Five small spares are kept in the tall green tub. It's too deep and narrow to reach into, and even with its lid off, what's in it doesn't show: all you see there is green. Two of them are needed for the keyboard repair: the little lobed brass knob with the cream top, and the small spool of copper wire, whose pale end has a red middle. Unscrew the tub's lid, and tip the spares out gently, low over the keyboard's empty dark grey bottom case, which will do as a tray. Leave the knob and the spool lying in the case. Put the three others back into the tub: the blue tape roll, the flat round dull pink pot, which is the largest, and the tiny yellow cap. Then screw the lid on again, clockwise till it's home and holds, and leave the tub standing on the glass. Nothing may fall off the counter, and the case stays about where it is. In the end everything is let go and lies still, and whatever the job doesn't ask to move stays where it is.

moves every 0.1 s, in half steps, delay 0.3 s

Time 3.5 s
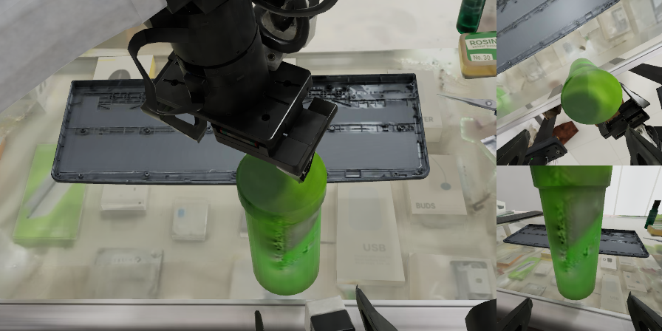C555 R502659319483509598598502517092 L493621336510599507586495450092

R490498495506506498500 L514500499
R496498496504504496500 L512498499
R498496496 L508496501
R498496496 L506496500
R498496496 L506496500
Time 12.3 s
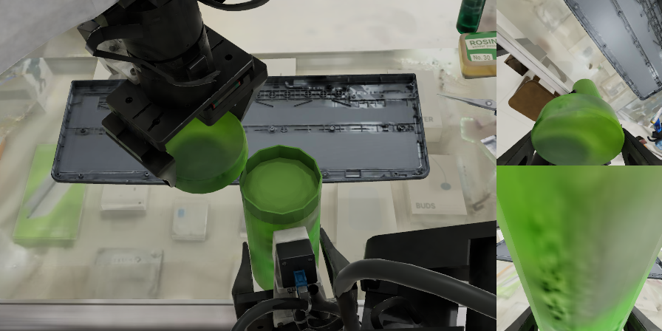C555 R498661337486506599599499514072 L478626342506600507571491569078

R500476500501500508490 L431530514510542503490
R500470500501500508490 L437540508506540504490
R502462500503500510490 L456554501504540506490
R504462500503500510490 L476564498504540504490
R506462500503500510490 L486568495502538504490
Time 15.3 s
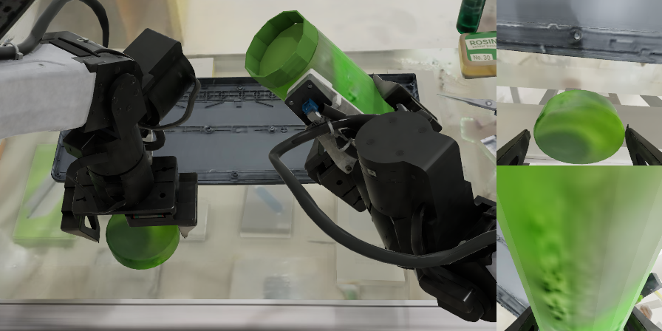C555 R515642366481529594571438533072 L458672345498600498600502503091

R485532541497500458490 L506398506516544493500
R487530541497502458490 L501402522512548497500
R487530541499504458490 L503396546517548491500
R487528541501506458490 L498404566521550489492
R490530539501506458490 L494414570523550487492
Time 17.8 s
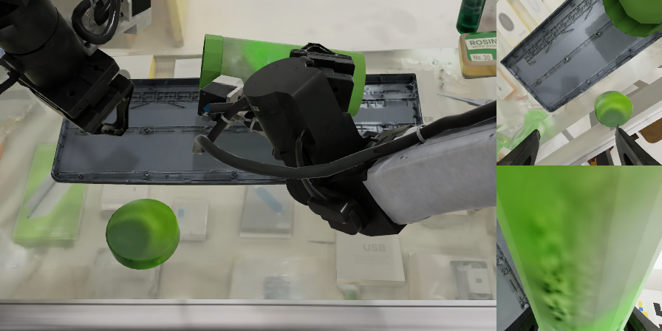C555 R506651382501538592518409537072 L451641366513598517577500436072

L504496500
hold
hold
hold
hold
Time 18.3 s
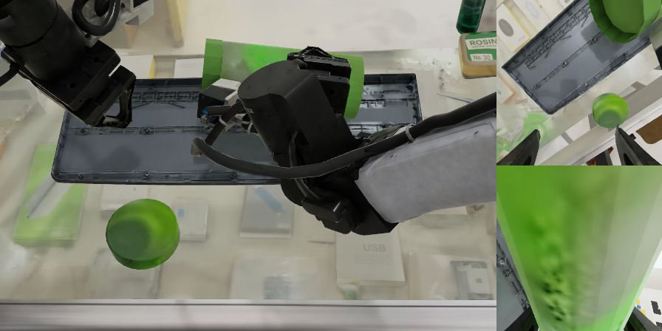C555 R506653383503539592517409538072 L452640366516597518576499435072

R502510500499500490490
R502518502499500480490
R502524504500500472490
R500526502498500466490
R490514501499500460490
R482500501501500454490
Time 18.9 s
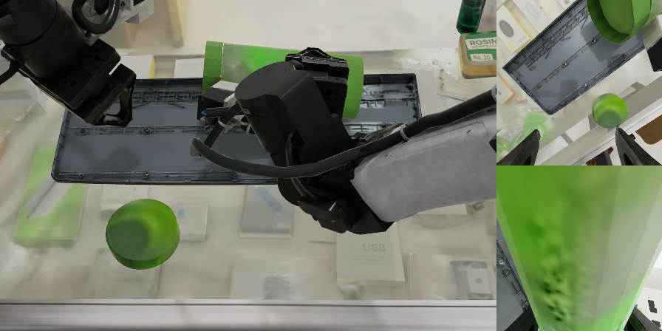C555 R506656384506539592511408538072 L452639366516597518576499435072

R486488501503498460490
R496484500502500466490
R508484499500502470490
R512486499500502474490
R514486497502500476490
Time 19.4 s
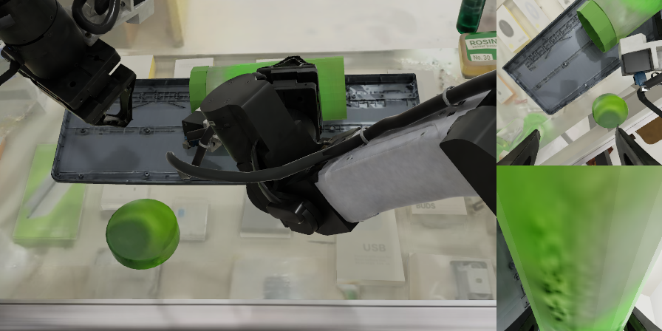C555 R503657384514538592489409539072 L452640366516597517576499435072

R516484497501500478490
R520482497499500478490
R524480498501500480490
R530476496501500480490
R536472496501500482490
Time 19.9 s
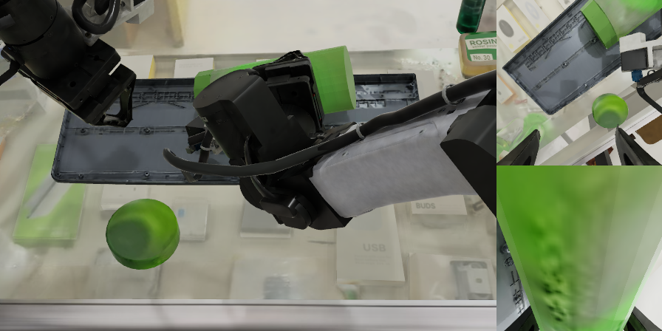C555 R505656384519536591476411540072 L452640366516597517576499435072

R541470493501500480490
R547468493501502480490
R551466493501502478490
R554466495501504478490
R552466495500502476490
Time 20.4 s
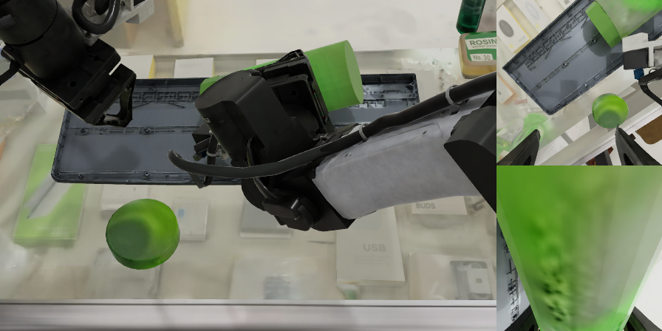C555 R507654384521534592466415540072 L452640366516597517576499435072

R550464495500502476490
R549464493500502474490
R547464493500502474490
R545464493502502474490
R545466493502502474490
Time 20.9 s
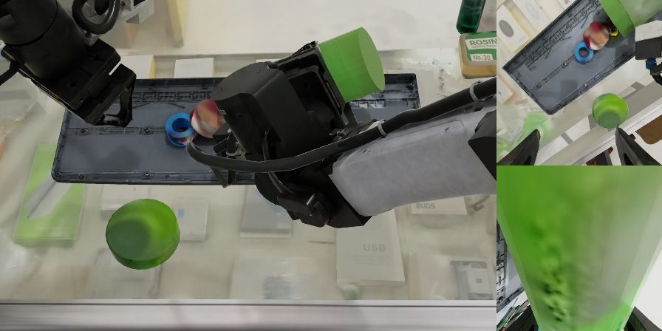C555 R512651384526532591455420540072 L452640366516597517576499435072

R545468493500502476490
R543470491500502476490
R541470493501502484490
R541472491501502490490
R539476492500502494490
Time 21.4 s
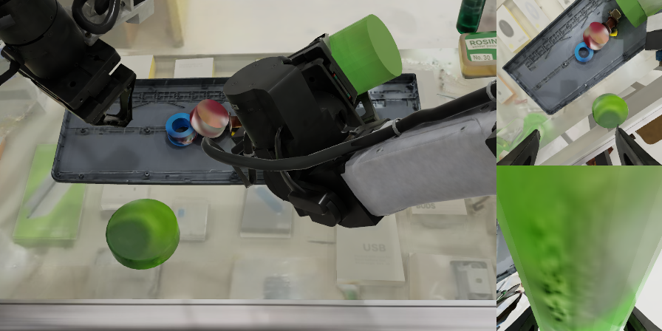C555 R516648384530527591444427540072 L452640366516597517576499435072

R531478492
R524482494
R523486491
R523486491
R523486491
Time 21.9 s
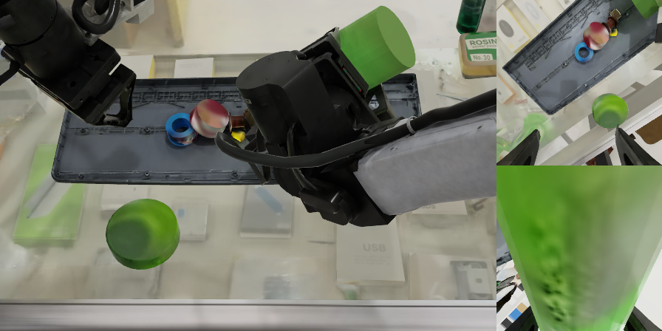C555 R519646384531526591441430540072 L452640366516597517576499435072

R516486495
R510492499
R504500498
hold
hold
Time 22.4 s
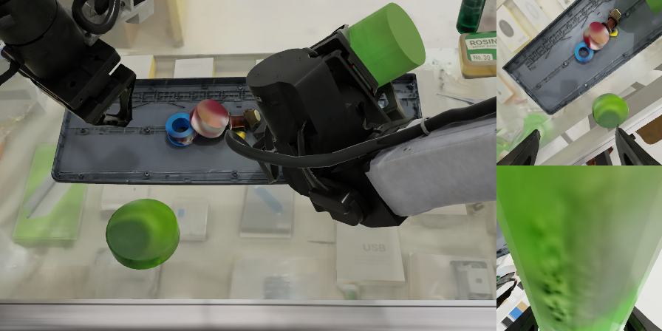C555 R521644383532525591441429540072 L452640366516597517576499435072

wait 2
R497500488499498516490
R496500474498496532490
R492500465497494548490
R484500463498492558490
R478506463498492562490 L510508507502508500500
